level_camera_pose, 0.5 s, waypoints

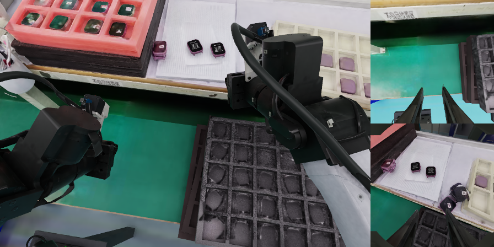R 124 381 278, -14 63 76, 98 -1 19, 49. L -178 437 134, 12 86 50, 98 -1 -20, 33. Camera 699, 0 92 40, 100 0 0
R531595320486563576598499519049 L456609283512586550598499480033

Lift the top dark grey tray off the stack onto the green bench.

R551602290484574565597500524050 L492623280507584554599501486032
